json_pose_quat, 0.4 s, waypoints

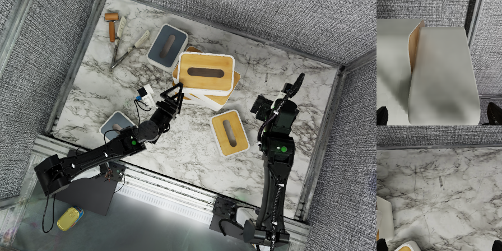R 429 -254 277, 70 -1 -72, -4 -100 -2, 93. L 358 60 310, 97 -26 -3, 4 3 100, 93. Camera 167 -29 1199, 10 3 -99, 31 -95 0
{"right": {"position": [0.429, -0.254, 0.277], "rotation": [0.003, -0.926, 0.023, -0.377], "gripper": 0.093}, "left": {"position": [0.358, 0.060, 0.310], "rotation": [0.559, 0.562, 0.447, 0.415], "gripper": 0.093}}

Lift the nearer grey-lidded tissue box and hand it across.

{"right": {"position": [0.435, -0.254, 0.281], "rotation": [0.014, -0.907, 0.074, -0.415], "gripper": 0.094}, "left": {"position": [0.311, 0.074, 0.313], "rotation": [0.555, 0.575, 0.429, 0.422], "gripper": 0.090}}
